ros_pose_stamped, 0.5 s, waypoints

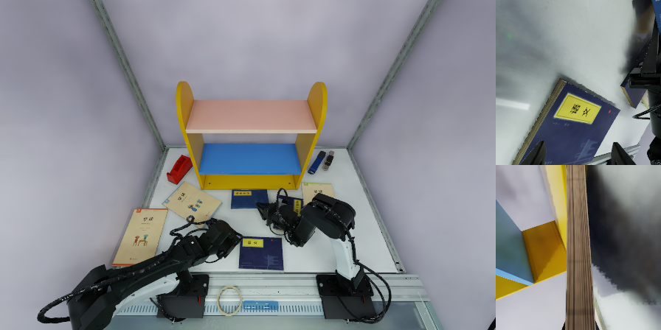R 325 5 46, 69 67 -28, -36 -2 -93, 11. L 149 104 76, 37 -54 -76, 45 -61 66, 50. Camera -126 65 894, 64 -1 -77, 0 -100 1
right_pose: {position: {x: 0.3255, y: 0.0054, z: 0.0456}, orientation: {x: -0.695, y: 0.396, z: -0.168, w: 0.576}}
right_gripper: {position: 0.0106}
left_pose: {position: {x: 0.1493, y: 0.1038, z: 0.0759}, orientation: {x: 0.891, y: 0.289, z: 0.101, w: 0.335}}
left_gripper: {position: 0.0497}

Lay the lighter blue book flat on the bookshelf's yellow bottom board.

right_pose: {position: {x: 0.3143, y: 0.0071, z: 0.0779}, orientation: {x: -0.671, y: 0.380, z: -0.188, w: 0.609}}
right_gripper: {position: 0.0000}
left_pose: {position: {x: 0.0710, y: 0.1047, z: 0.0551}, orientation: {x: 0.923, y: 0.285, z: 0.078, w: 0.246}}
left_gripper: {position: 0.0504}
